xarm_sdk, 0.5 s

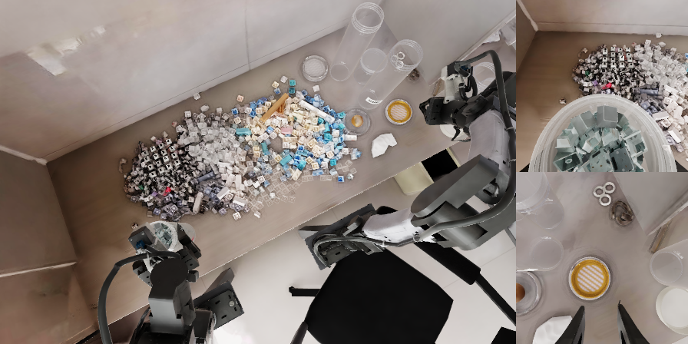R 218 -575 115, 52 -22 -83, -41 -91 -2, 28. L 217 182 197, 77 2 -63, 3 -100 0, 74. Camera 141 -10 829, 18 -9 -98, -46 -89 0
right.set_servo_cartesian([218.1, -574.6, 114.8, -178.9, -34.1, -24.8])
right.set_gripper_position(260)
left.set_servo_cartesian([217.3, 182.1, 196.7, -180.0, -50.7, 1.8])
left.set_gripper_position(685)

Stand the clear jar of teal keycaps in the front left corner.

right.set_servo_cartesian([218.0, -574.6, 114.9, -178.9, -34.2, -24.8])
right.set_gripper_position(255)
left.set_servo_cartesian([215.5, 288.7, 196.2, -179.2, -51.5, 24.3])
left.set_gripper_position(583)
